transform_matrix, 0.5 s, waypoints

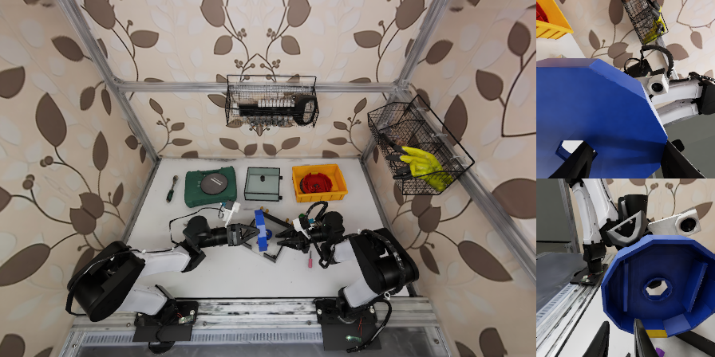R 192 -79 169, -15 99 1, 99 15 -2, 24. L 208 3 203, 14 -99 0, -48 -7 87, 60. Camera -121 -35 885, 63 -1 -78, -1 -100 0
right matrix: 0.026 0.989 -0.146 0.192 -0.004 0.146 0.989 -0.079 1.000 -0.025 0.008 0.169; gripper: 0.024
left matrix: 0.865 -0.480 0.142 0.208 0.126 -0.066 -0.990 0.003 0.485 0.875 0.004 0.203; gripper: 0.060

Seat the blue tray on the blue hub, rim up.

right matrix: 0.023 0.990 -0.139 0.190 0.005 0.139 0.990 -0.040 1.000 -0.024 -0.002 0.170
left matrix: 0.868 -0.476 0.142 0.208 0.124 -0.069 -0.990 0.003 0.481 0.877 -0.001 0.201; gripper: 0.049
